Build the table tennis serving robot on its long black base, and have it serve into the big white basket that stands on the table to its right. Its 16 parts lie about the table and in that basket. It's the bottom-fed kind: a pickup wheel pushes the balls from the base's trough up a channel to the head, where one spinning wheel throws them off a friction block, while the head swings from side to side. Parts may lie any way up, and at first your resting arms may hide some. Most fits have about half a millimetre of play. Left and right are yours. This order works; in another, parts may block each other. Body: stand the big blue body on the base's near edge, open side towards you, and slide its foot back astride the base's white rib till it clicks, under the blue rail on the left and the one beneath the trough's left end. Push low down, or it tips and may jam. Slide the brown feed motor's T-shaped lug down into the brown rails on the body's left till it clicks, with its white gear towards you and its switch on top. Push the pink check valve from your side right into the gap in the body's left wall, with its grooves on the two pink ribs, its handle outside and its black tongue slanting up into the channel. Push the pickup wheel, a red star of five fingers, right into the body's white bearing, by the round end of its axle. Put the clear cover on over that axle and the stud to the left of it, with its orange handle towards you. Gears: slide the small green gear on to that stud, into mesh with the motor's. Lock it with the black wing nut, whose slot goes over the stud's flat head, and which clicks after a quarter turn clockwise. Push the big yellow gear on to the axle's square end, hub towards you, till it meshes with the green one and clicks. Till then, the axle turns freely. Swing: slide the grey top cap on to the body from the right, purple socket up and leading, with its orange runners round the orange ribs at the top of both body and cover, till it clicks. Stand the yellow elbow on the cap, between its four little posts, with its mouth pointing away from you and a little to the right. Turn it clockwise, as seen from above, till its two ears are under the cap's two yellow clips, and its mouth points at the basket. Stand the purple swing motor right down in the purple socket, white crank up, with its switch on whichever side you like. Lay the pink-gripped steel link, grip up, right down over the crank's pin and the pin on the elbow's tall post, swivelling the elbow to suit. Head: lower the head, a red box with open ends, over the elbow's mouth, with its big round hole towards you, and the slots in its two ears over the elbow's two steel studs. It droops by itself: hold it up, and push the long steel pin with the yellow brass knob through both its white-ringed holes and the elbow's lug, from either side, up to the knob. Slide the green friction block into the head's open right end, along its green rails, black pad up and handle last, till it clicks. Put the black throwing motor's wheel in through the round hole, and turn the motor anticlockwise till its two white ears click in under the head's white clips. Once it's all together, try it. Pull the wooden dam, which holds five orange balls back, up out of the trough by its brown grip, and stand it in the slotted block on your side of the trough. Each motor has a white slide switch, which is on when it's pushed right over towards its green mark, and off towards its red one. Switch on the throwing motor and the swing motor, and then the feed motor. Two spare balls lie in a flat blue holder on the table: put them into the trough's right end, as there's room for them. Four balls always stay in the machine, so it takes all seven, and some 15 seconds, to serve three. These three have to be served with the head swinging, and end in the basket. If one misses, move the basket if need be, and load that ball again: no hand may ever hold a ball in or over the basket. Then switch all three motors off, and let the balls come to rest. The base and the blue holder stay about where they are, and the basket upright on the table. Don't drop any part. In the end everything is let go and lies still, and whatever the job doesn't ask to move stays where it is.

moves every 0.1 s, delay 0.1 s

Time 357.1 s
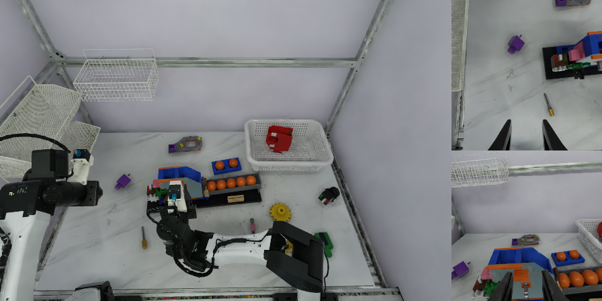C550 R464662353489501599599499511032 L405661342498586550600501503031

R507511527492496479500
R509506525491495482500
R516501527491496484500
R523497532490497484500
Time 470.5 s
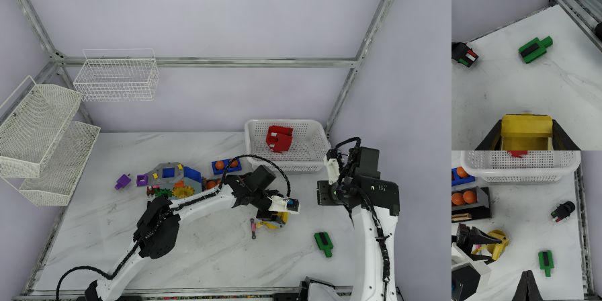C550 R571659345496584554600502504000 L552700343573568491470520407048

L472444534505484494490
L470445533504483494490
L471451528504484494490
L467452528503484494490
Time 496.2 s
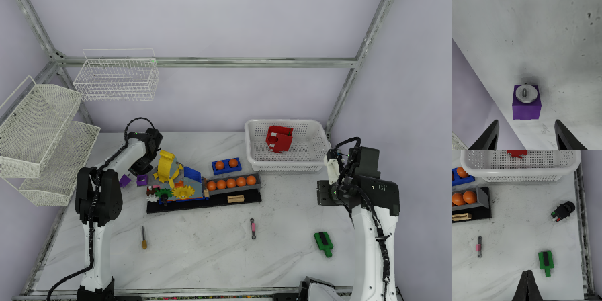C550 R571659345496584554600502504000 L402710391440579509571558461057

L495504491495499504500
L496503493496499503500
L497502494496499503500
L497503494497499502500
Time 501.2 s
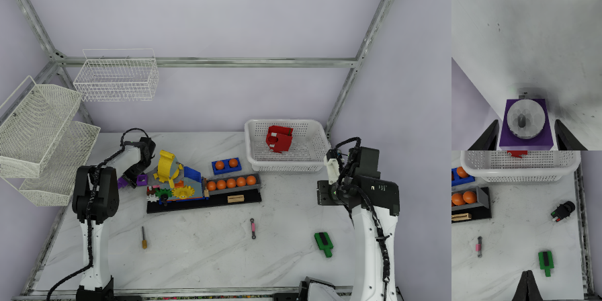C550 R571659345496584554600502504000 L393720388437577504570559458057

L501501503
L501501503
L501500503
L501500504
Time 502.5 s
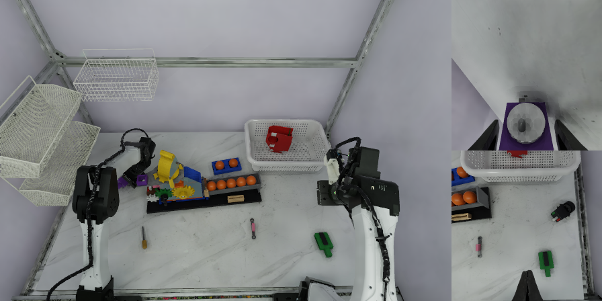C550 R571659345496584554600502504000 L393721389437578505569559459057

L501499501500500500460
L501499501500500500460
L501499501501500500462
L501499501500500499462
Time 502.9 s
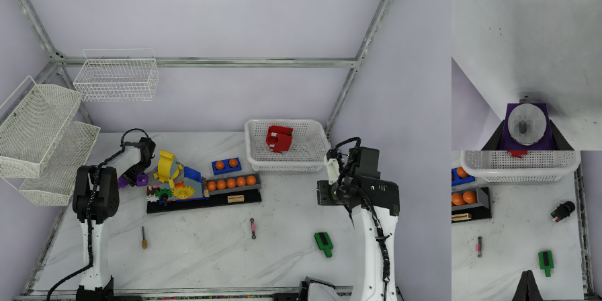C550 R571659345496584554600502504000 L393721389436577505569559459040

L502499501500500499462
L502499501
L501499501
hold
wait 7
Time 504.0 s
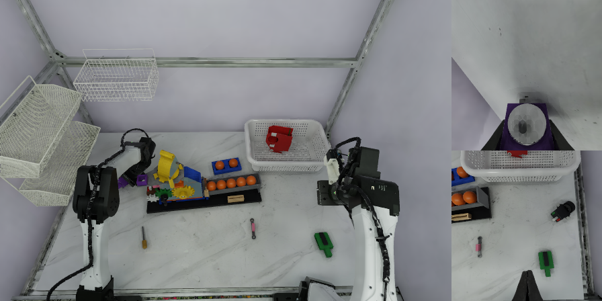C550 R571659345496584554600502504000 L393721389436577504569559459040

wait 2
R498478497501499501500 L502481501501500499490
R495456493501497501500 L502463501502500500490
R485453504502492503500 L502451502
R475466512501487505500 L502445500503500500490
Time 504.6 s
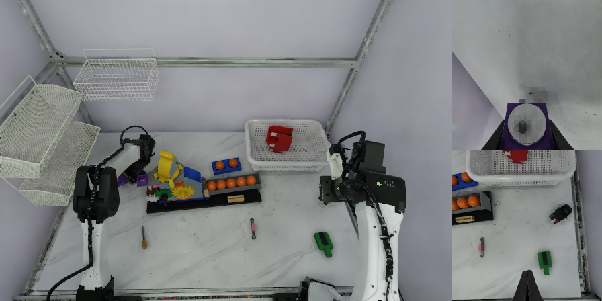C550 R571650346496582557600501504000 L393717390437578505570559459040

R469487517497485507500 L502443498
R464496522496483507500 L503443495503500500490
R462495525499483507500 L504440494504500500490
R461494526501483507500 L505440493504500499490
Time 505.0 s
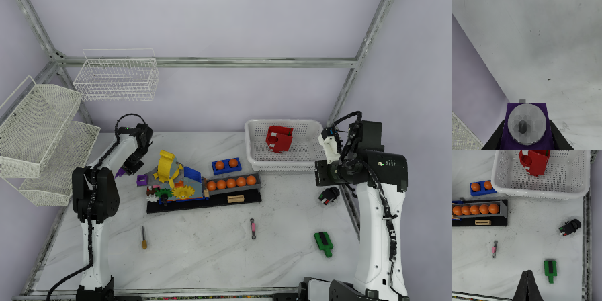C550 R561644354483582554598507520000 L393703393437578506570559460040

R472495517502488505500 L504452492504500499490
R471494519503488505500 L506453491506499499490
R467494521504487506500 L508455488507499499490
R459492527504484507500 L511447490510499498490
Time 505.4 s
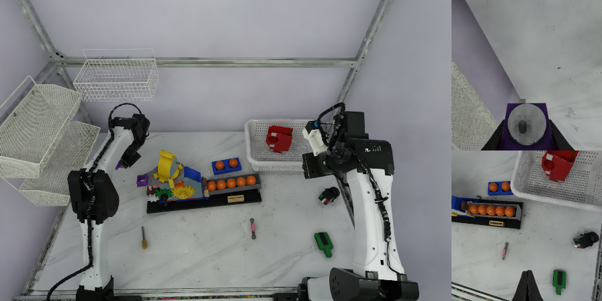C550 R552644359473581551594512531000 L393692392438578507570560461040

R469494522504488506500 L510453493510500498490
R468494520504488506500 L513455493514500497490
R464493519504487506500 L515460493517499496490
R456493522504484507500 L518462495520499495490
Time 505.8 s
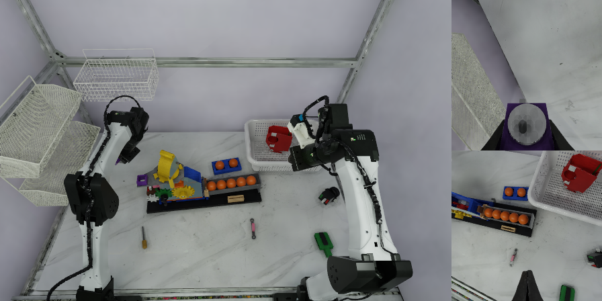C550 R544645365464580548590516540000 L396684391439578512571561465040

R466494518504488505500 L516469499517499496490
R466497515503488506500 L516472502519499495490
R462495514504488506500 L516475502520499495490
R453494516504485507500 L519474501522499494490
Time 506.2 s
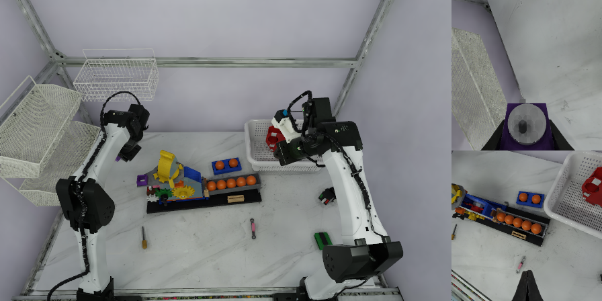C550 R532645370454578544583520552000 L400678390441578521573563472040

R464495514503488506500 L516472502520499494490
R464497512503489506500 L517470504522499493490
R462497510503488507500 L516471503523499493490
R452496509503485508500 L519472500523499492490
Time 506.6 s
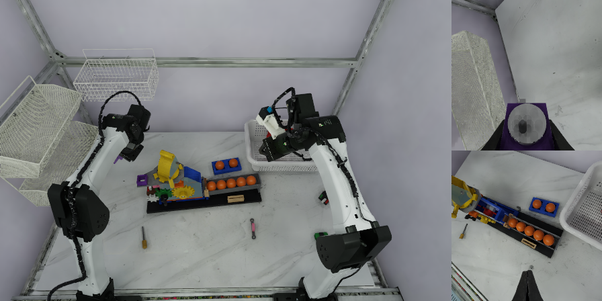C550 R521646373447575539576523561000 L404674390444577531575563481040

R462495508503488507500 L516473502520499493490
R462497507502488506500 L517471503522499492490
R460497505502488506500 L516472502523499491490
R451497505503485507500 L518473498524500490490
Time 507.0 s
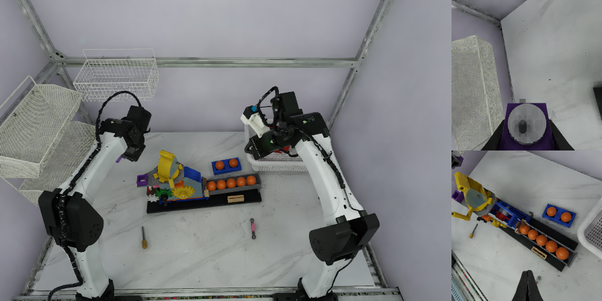C550 R511647375441573533569526567000 L407671389447575539578562487040

R462499503502488506500 L516472501521500492490
R463500501502489507500 L516470502522500491490
R460499500502488507500 L517471502523500490490
R451499498502486508500 L518473497524500489490
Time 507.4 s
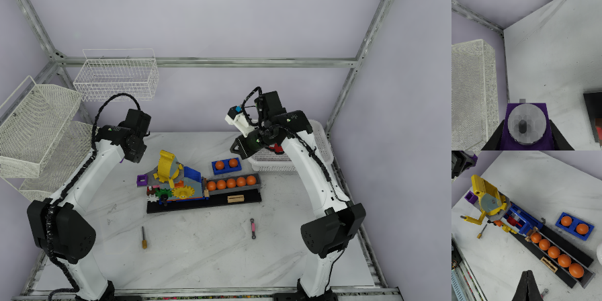C550 R500648375435571526561528574000 L411668388451572548581559495040

R460500499501488507500 L516473499521500490490
R462501497500489506500 L516469500523500489490
R461500496501488507500 L516470500524500488490
R453499494501486508500 L517472496524501488490
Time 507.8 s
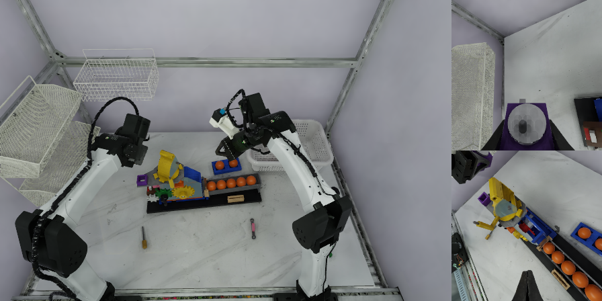C550 R488650375429568518551531580000 L414665385455568558584553502040

R462500493501488507500 L515472499521501489490
R462501491500488507500 L515470499522501488490
R462501490501488507500 L516470498523501487490
R455502488501487507500 L517472494524501486490
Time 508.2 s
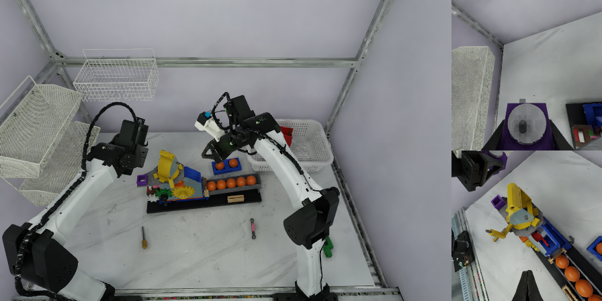C550 R477652372425565510541534585000 L417663383460564566588547507040

R463502490500489506500 L515472497521501488490
R477499494500492505500 L516469495525502486490
R490495498501496504500 L518468491528502483490
R495492500502497504500 L520469484530503480490
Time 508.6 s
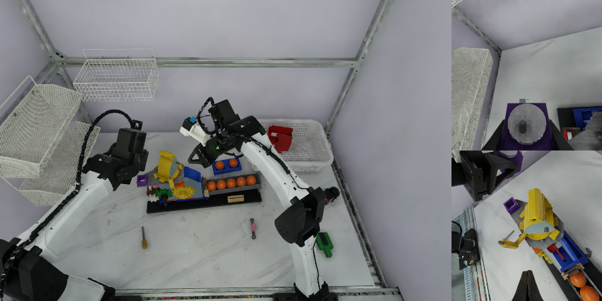C550 R468655369423564503533536587000 L420661380465559573591541511040

R495493499502497504500 L520463484532504478490
R496493499501497504500 L519463484534504476490
R496493499501497503500 L518466484533504476490
R496494499501497503500 L516476489528504479490
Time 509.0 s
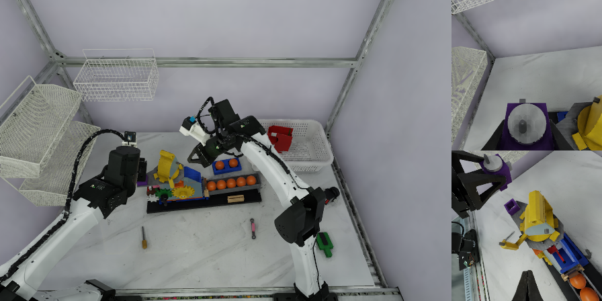C550 R467654369422563503533536588000 L424658371476547585596523515040

R497494499501498503500 L514482495524503483490
R497498498500498502500 L511486500520503486490
R497498498500498502500 L510487500517503488490
R497498499500498502500 L509483500516502489490
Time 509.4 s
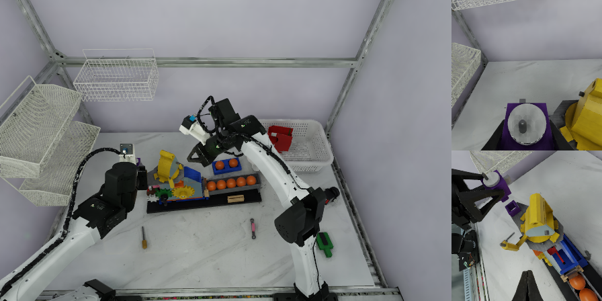C550 R467653369422562504532535588000 L426662369480540589598513515040

R497498499500498502500 L508479500516502489490
R497498498500498502500 L508480499516502490490
R497498498500498502500 L507483498515502491490
R497498498500498502500 L507484498514503491490
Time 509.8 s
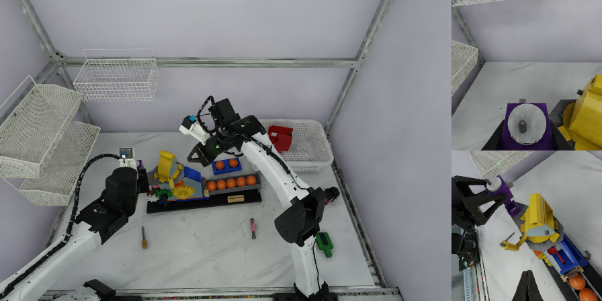C550 R467653369422562504532535588000 L427664369482537591598510515040

R497498499500498502500 L506481499514502491490
R497498499500498502500 L506477500513502492490
R497498499500498502500 L506476501512502492490
R497498499500498502500 L506476500512502493490
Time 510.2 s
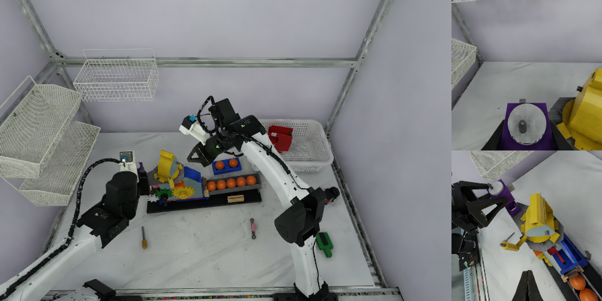C550 R467653369422562503532535588000 L427665368483536592598508515040

R497498499500498502500 L506476500512502493490
R498498499 L506476500512502493490
R498499500 L506477500511502493490
L506478500511502493490
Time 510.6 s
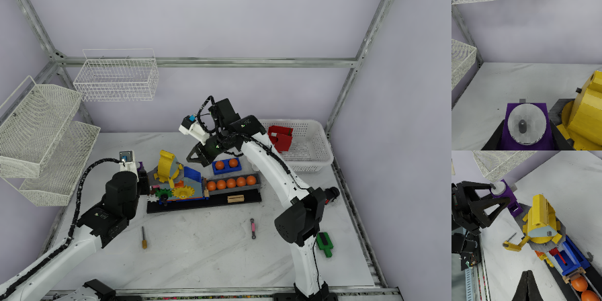C550 R467653368421561502531536588000 L427665368483536592599508515040

L506478500511502493490
L506478500511502494490
L506478500511502494490
L506478500511502494490
L505478499511502494490
L505479499510502494490
L505480500510502494490
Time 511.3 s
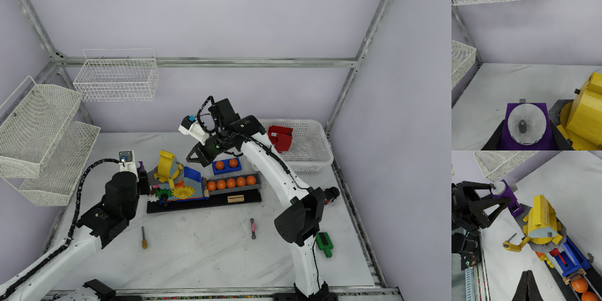C550 R467653368421561502530536588000 L427663368483534593599506515040

L505482501509502495490
L505483501508502495490
L505484501508502495490
L505484501508502495490
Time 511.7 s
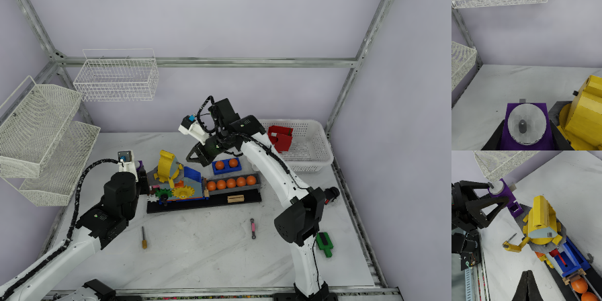C550 R466653368421561502530536588000 L427663368484533593599506515040

L504484501508501495490
L504484501508501495490
L504484501508501495490
L504484501508501495490
L504484501508501495490
L503485501507501496490
L502488501506501497490
L502492501504501498490
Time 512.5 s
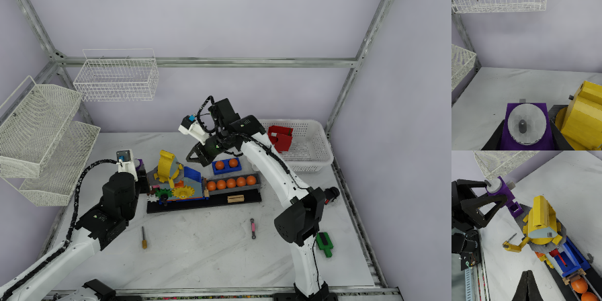C550 R466653368421561502530536588000 L428660368485529594599502515040

L502496501
L502497500
L502497500
L502497500
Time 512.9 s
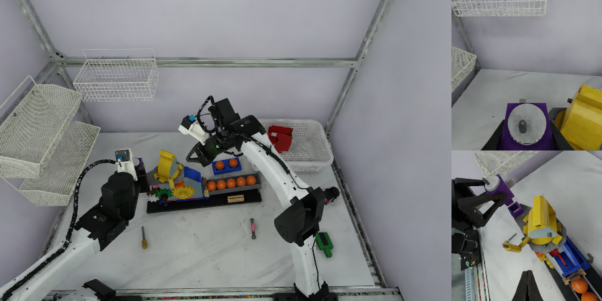C550 R466653369421561502530536588000 L428659368486528595599501514040

L501497500
L501497500
L501497500
L501498500
L501498501
L501498501
L501498501
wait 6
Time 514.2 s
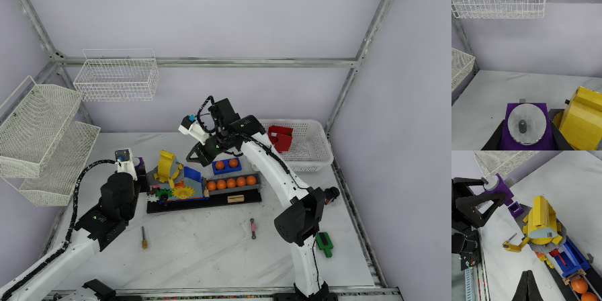C550 R466653369421561502530536588000 L429659368486527595599500514040

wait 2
L500505500
L500508500
L500511500
L500510500499500500490
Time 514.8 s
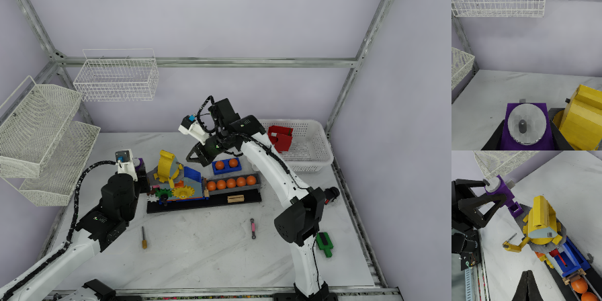C550 R466653369421561502530536588000 L428661368486528595599501514040

L500507500
L500507501
L501508501
L501508501
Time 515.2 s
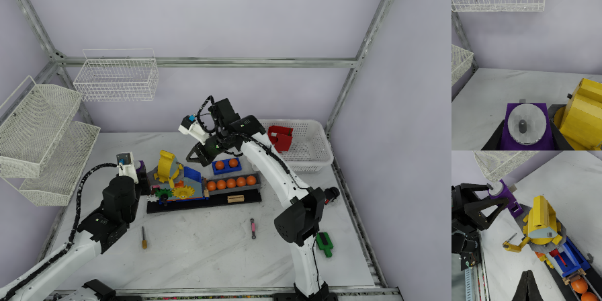C550 R466653369421561502530536588000 L429663368487528595599501514040

L501506501
L500503502
L500503502
L500503502
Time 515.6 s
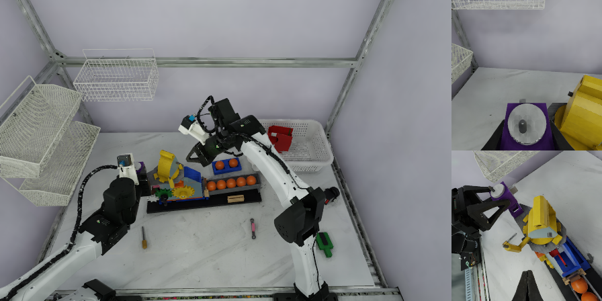C550 R466653369421561502530536588000 L429664368487527595599500514040

L501503501
L501504501
L501504501
L500504501
L500504501
L500504501
L500504501
L500504501
L500504501
L500503501
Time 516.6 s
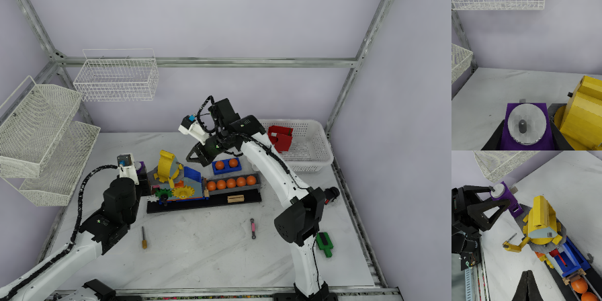C550 R466653369421561502530536588000 L429664368487528595599500514040

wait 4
L500501500499500500490
L500502500
L500503500
L500504500498500500490
L500505500
L500506500
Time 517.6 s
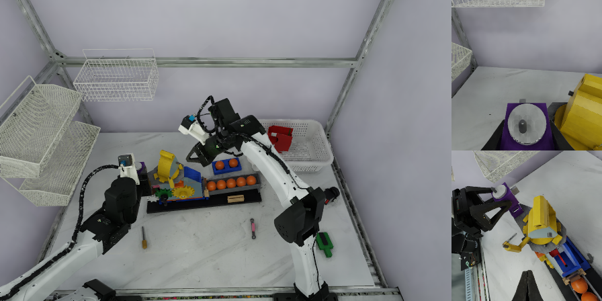C550 R466653369421561502530536588000 L429665369487529595599500514040

L500506500
L500506499
L501505499
L501502500
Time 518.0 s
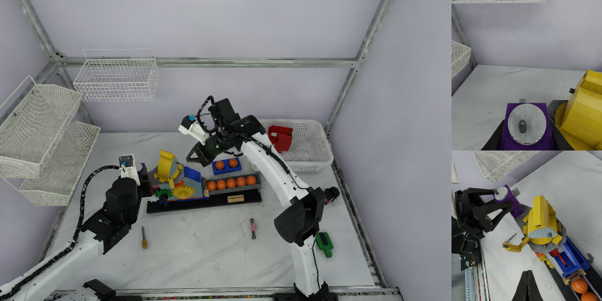C550 R466653369421561502530536588000 L429666368487530595599501514040

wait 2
L500504500
L500508500
L501510500
L501512500
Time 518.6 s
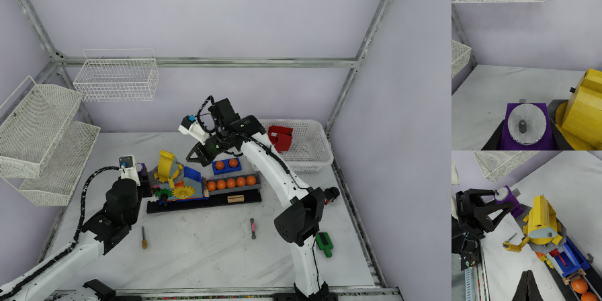C550 R466653369421561502530536588000 L429667368486528595599500514040

L501515500
L501517500
L502520500497501502490
L502519500496501502490
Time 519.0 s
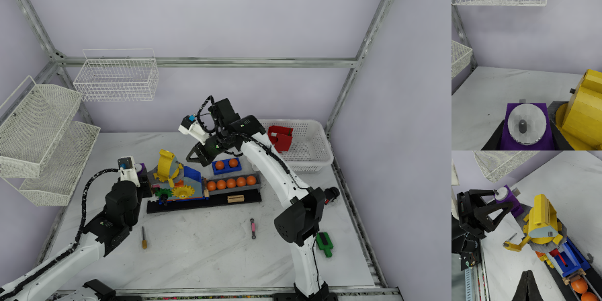C550 R466653369421561502530536588000 L428666368486525596599498515040

L502519500495501502490
L502519500494502503490
L502519501494502503490
L502519501494502503490
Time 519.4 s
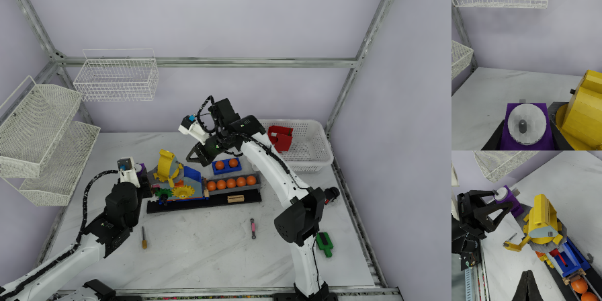C550 R466653369421561502530536588000 L428666368486524596599498515040

L502519501494502503490
L502519501494502503490
L502519501494502503490
L502519501494502503490
L502519501494502503490
L502519501494502503490
L502519501494502503490
L502519501494502503490
L502520500495501502490
L502520500497501501490
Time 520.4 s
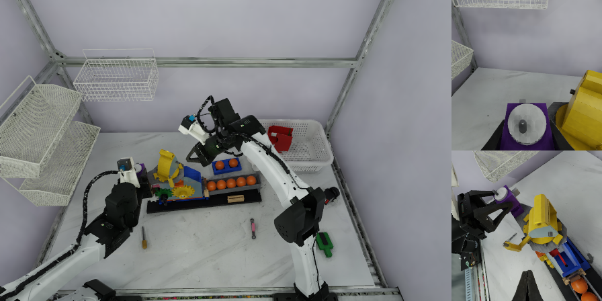C550 R466653369421561502530536588000 L428666368486524596599497515040

L502520500498501501490
L502520500499501501490
L502520500497501502490
L502518501496501502490
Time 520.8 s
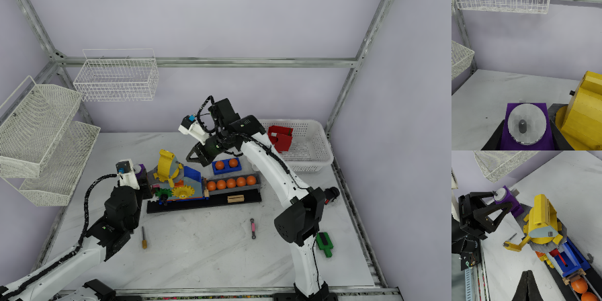C550 R466653369421561502530536588000 L428666368486519597599494516040

L502517501495501502490
L502517501494501503490
L502518501494501503490
L502517501494501503490
L502517501494501503490
L502517501494501503490
L502517501494501503490
L502517501494501503490
L502517501494501503490
L502518501494501503490
L503517501494502502490
L503515502493502503490
L502512502492502503490
L502509503491502503490
L502507503490502504490
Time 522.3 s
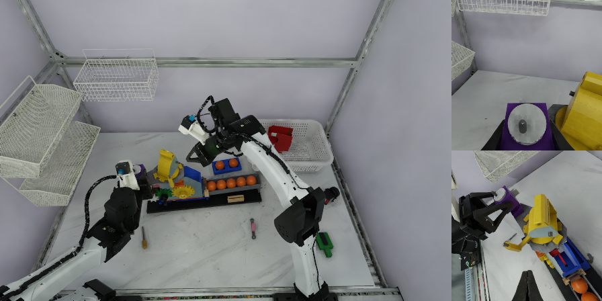C550 R466653369421561502530536588000 L428666368485519597599494516040

L502507504489502504490
L502504504490502503490
L501502504491502502490
L501499504492502502490
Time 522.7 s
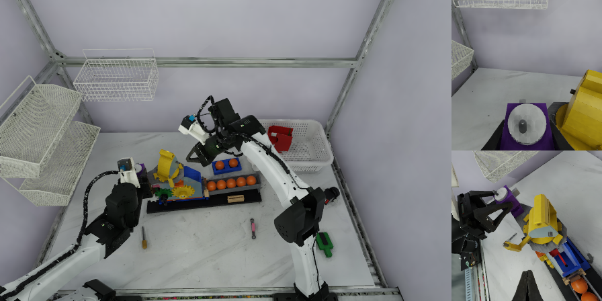C550 R466653369421561502530536588000 L428667368485524596599498516040

L501500503493502501490
L501500503495502501490
L501500502497501500490
L501500502
